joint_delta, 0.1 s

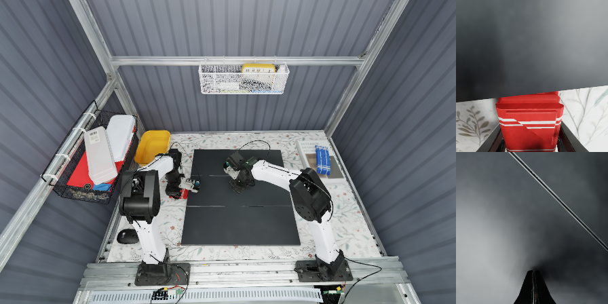R joints 41 125 94 -44 1 0, 358 5 31, 19 16 -97, 66 -76 1, 0. L joints -2 112 75 -55 -2 94, 338 295 19, -6 2 -100, -99 9 6, 51. Camera -113 67 887, 63 -2 -78, -2 -100 1

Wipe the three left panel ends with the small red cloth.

R500509482471500501500 L491420391564499491493
